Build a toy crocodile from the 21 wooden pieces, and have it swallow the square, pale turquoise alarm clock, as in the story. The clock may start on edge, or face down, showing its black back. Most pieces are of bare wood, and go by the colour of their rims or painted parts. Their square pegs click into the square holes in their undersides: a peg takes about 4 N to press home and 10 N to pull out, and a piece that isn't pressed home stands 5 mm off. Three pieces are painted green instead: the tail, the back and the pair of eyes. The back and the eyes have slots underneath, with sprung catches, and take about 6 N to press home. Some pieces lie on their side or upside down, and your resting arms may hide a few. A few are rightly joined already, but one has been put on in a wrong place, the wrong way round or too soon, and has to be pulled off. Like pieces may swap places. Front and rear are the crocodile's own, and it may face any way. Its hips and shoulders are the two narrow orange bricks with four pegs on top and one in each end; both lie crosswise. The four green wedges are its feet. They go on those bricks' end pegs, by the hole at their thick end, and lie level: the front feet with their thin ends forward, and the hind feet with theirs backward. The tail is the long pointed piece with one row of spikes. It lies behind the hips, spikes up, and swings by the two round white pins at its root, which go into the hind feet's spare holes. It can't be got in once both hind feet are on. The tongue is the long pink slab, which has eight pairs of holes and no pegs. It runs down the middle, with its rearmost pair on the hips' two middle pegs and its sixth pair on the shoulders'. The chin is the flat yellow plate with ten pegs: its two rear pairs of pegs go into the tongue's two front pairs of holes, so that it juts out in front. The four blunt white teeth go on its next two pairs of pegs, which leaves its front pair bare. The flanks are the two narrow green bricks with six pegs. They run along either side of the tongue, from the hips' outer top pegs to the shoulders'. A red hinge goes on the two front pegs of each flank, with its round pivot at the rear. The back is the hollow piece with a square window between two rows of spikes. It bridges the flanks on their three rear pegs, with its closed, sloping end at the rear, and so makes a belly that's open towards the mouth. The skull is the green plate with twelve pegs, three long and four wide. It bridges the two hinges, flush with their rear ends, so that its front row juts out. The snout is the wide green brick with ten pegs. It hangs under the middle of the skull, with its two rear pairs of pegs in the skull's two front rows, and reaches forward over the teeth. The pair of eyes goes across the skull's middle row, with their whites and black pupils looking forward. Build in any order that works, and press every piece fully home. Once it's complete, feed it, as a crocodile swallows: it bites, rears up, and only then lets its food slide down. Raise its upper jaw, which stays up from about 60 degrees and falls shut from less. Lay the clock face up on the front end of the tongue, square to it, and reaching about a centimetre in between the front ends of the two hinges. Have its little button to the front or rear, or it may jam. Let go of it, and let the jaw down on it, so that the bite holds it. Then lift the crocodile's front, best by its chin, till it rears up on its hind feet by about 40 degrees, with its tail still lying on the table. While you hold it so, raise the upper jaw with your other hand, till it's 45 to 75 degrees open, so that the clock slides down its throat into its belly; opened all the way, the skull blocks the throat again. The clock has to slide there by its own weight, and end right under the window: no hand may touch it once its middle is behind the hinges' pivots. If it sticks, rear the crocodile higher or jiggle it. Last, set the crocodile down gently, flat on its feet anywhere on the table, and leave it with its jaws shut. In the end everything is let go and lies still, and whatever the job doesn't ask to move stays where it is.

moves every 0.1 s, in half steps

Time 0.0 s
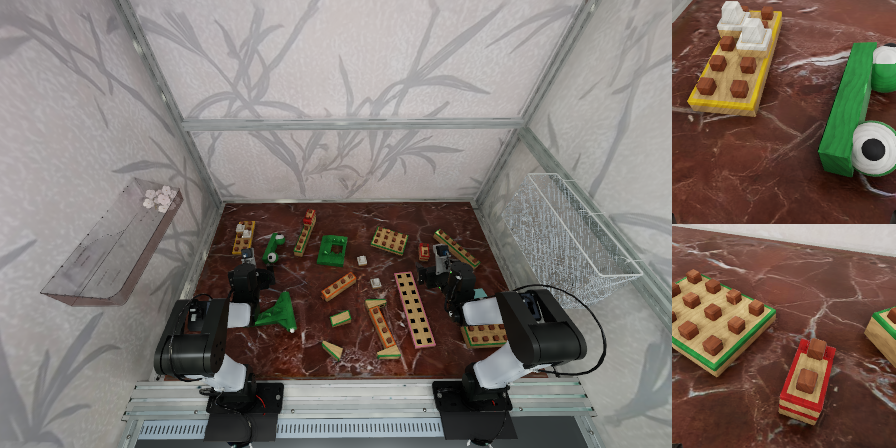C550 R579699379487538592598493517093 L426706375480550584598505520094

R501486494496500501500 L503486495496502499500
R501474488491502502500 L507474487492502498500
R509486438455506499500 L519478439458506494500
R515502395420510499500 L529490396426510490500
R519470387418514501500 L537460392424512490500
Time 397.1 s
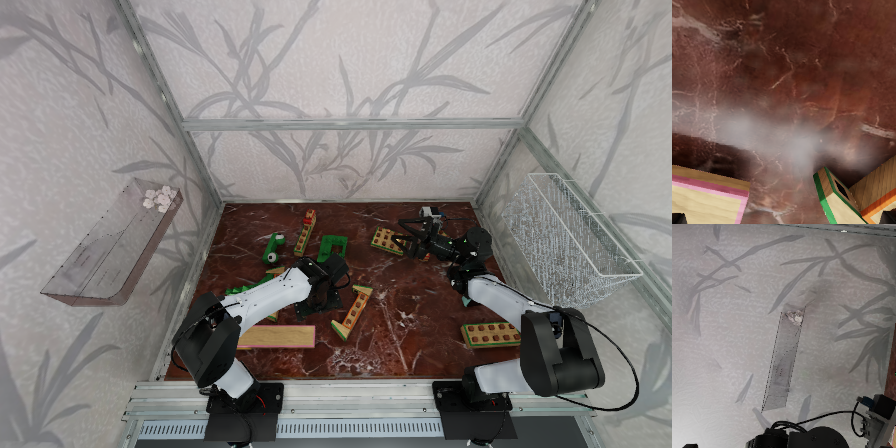C550 R539643369408489538493599513080 L482701333501600508593496536085

L372478452489398495500
L372480450489400495500
L374480449489404495500
L376482449488406497500
L379482448488408497500
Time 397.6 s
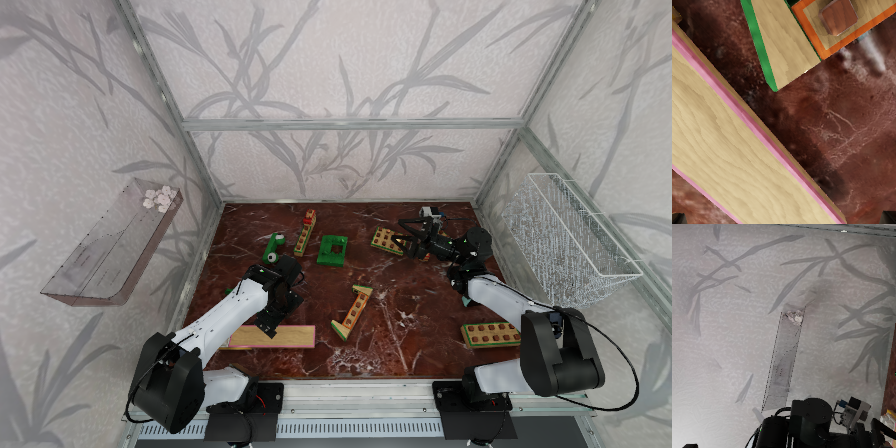C550 R539643369408489538493599513080 L456700326502600503554497584085

L382486453491412496500
L385488458493416496500
L405498467497432497500
L428506476499446498500
L460512480497468497500
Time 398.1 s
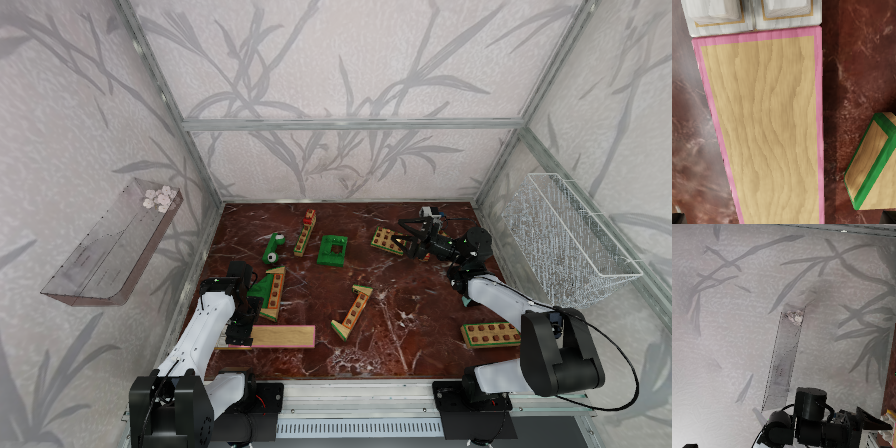C550 R539643369408489538493599513080 L436702320503600500506500600085

L481510487498482500500
L495500497500494500500
L498494500
L498490501
L498490500
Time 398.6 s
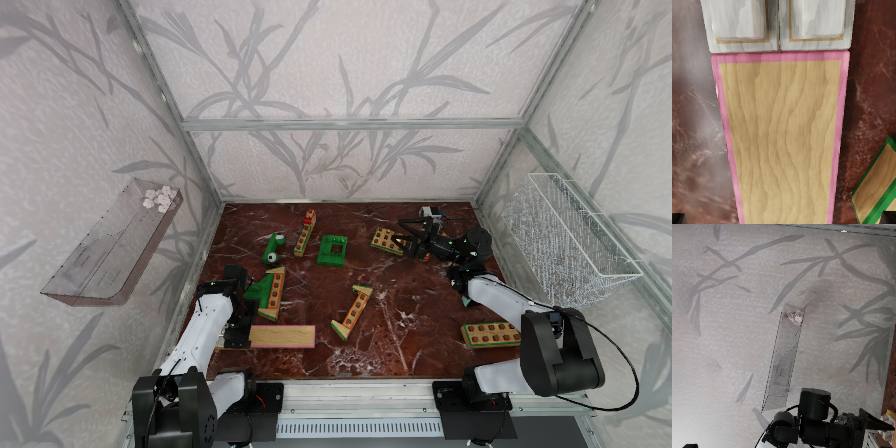C550 R539643369408489538493599513080 L434704319503600499502501600085

L498490500
L498490500
L498490500
L498490500
L498490500
L500490502
L500492502
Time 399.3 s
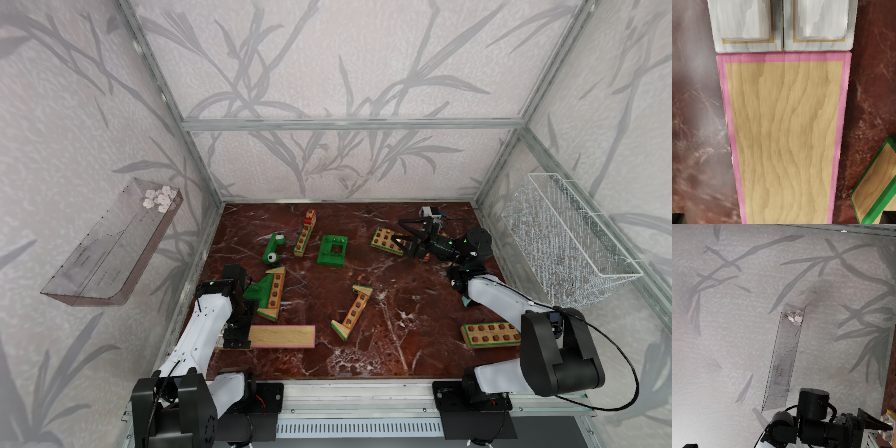C550 R539643369408489538493599513080 L434703319503600499501501600085

L500496502
hold
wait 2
L500510510506500501500
L497520520510500502500
L497538520510498502500
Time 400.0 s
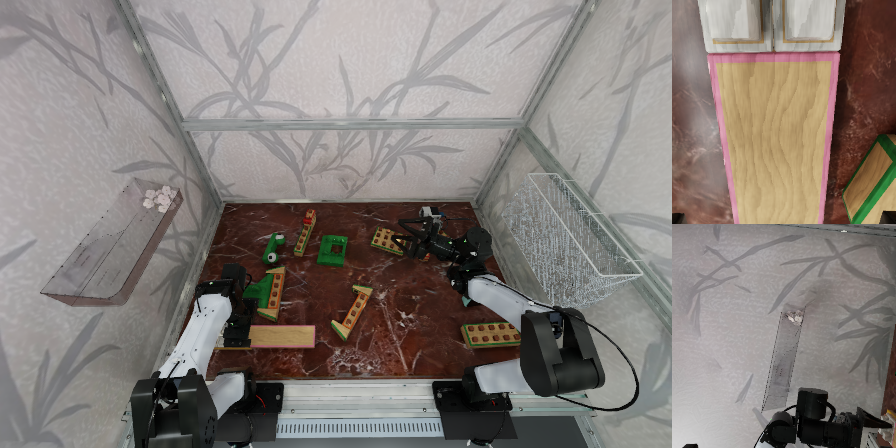C550 R539643369408489538493599513080 L434703320503600502501498600085

L498554516506500501500
L499558506
L499554504500500500500
L499544496498500501500
L500536490496500501500
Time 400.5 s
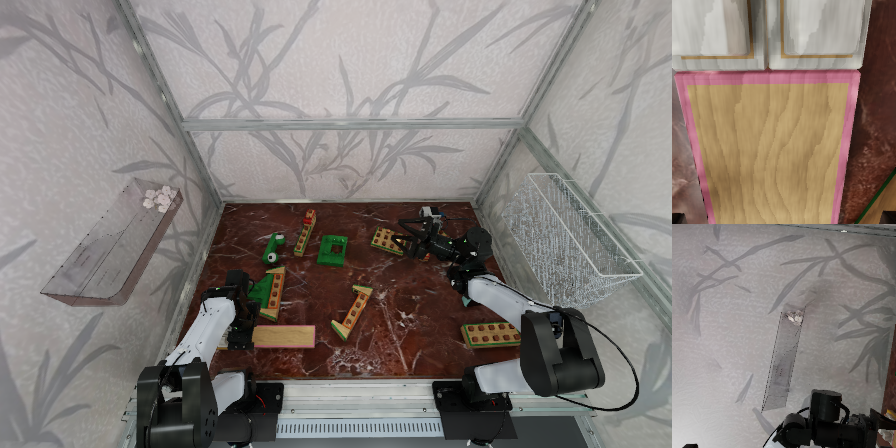C550 R539643369408489538493599513080 L434711320503600502500498600085

L500526492
L499520494
L499516496
L499514494
L500514492
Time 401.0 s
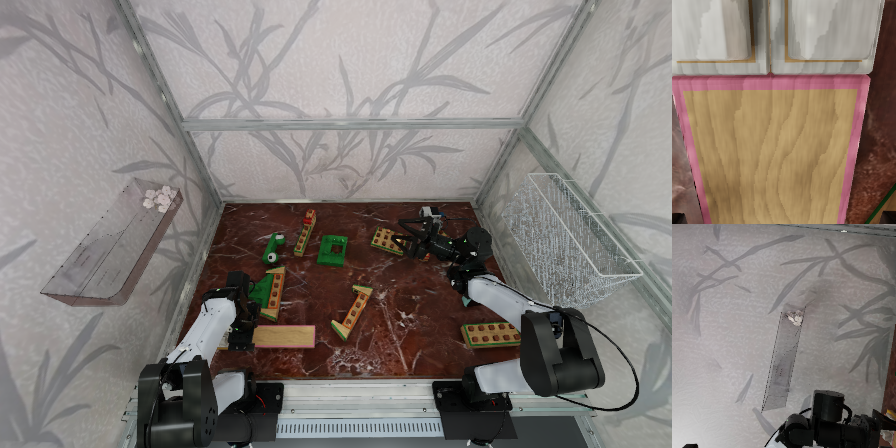C550 R539643369408489538493599513080 L434712320503600501500499600085

L500514492
L499512494
L499506498
hold
hold
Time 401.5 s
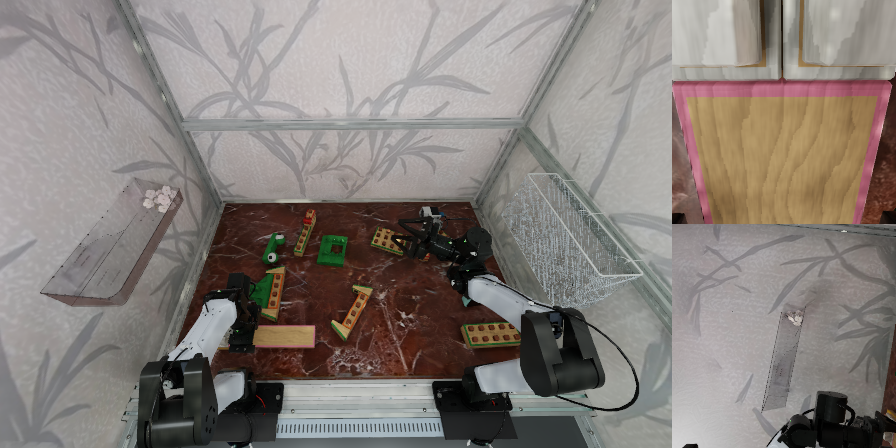C550 R539643369408489538493599513080 L434714319503600500500500600085

hold
L498502500500502500460
L500500500500502500460
L500500500500502500460
L500500500500500500460
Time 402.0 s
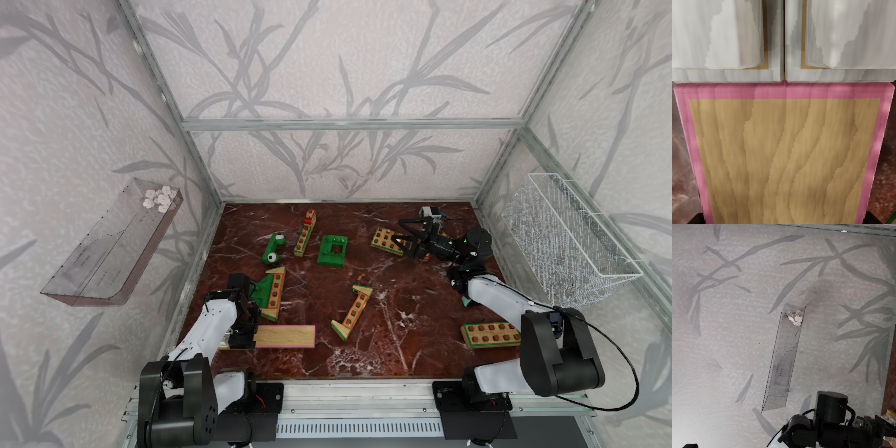C550 R539643369408489538493599513080 L434714319503600500500500600063

L500500500500500500460
L500500500500500500460
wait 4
L500490500
L500482500
L507460496498500500490
L512438493496498499490
L533420498496498501490
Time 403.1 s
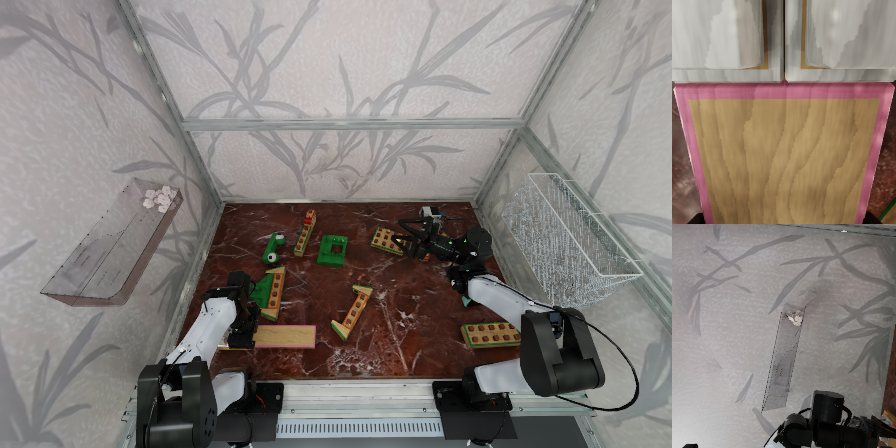C550 R539643369408489538493599513080 L435710318503600499500501600063

L551414502496496501490
L574420510496500499490
L582424518498502500490
L592438527500506498490
L599448534502510499490
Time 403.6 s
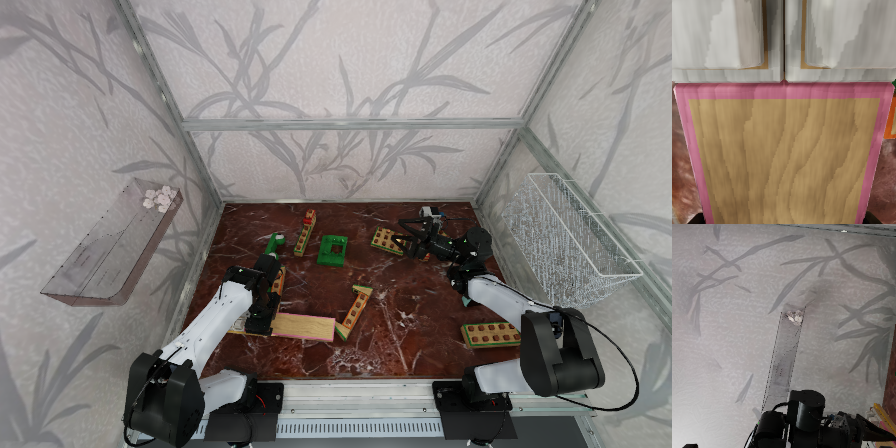C550 R539643369408489538493599513080 L451697324503600500512500599063

L605464536503512497490
L608476537503514497490
L609482535501516496490
L612484538503516497490
L614484540503518495490
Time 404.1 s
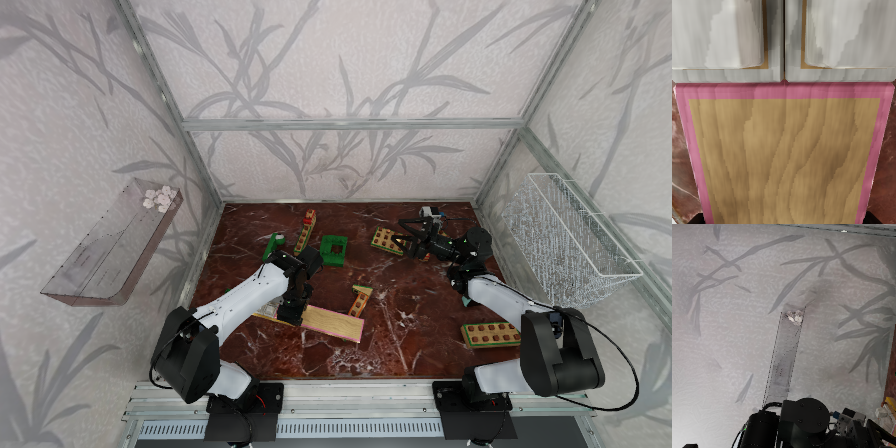C550 R539643369408489538493599513080 L473695330502600498527502596063

L616484538503518495490
L614490538503518495490
L617494537503520495490
L615504536501520494490
L615510534501520494490
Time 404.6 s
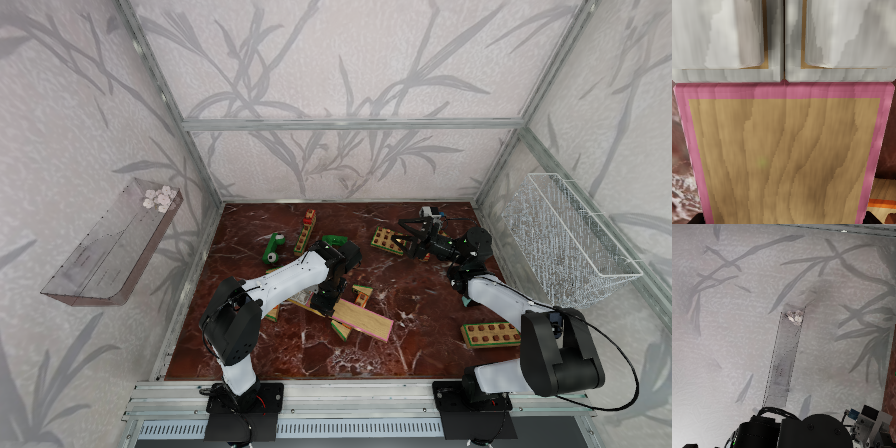C550 R539643369408489538493599513080 L495698337501600498542502591063

L605516534502518492490
L596518527502516492490
L571518519502512492490
L550518514502508492490
L528510505501506494490
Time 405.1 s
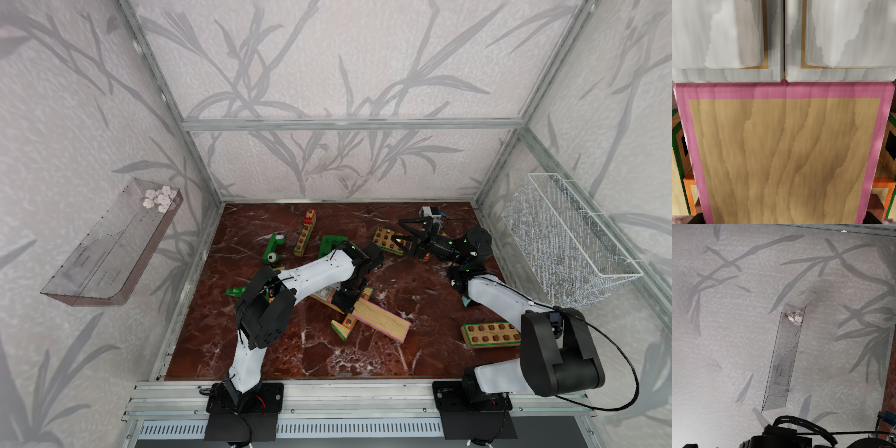C550 R539643369408489538493599513080 L508704341502600498548501587063

L516504500499504496490
L511498497
L509498496
L510498494
L510498494
L508498494
L510498494
L507498496
